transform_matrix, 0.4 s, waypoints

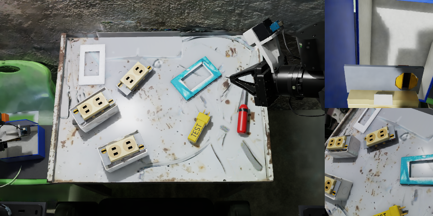R 280 -132 844, 27 76 -58, 63 -60 -49, 0. L 259 552 413, 21 8 -97, -96 -17 -22, 39. Camera -1 -8 1504, 31 4 -95, 1 -100 -3
right matrix: 0.729 0.627 0.275 0.280 0.231 -0.603 0.763 -0.132 0.644 -0.493 -0.585 0.844; gripper: 0.000
left matrix: 0.181 -0.961 0.209 0.259 -0.983 -0.169 0.076 0.552 -0.038 -0.220 -0.975 0.413; gripper: 0.039

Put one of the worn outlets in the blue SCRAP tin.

right matrix: 0.730 0.624 0.279 0.279 0.227 -0.607 0.762 -0.132 0.644 -0.493 -0.585 0.844
left matrix: 0.179 -0.963 0.202 0.249 -0.984 -0.173 0.043 0.541 -0.006 -0.207 -0.978 0.406; gripper: 0.029
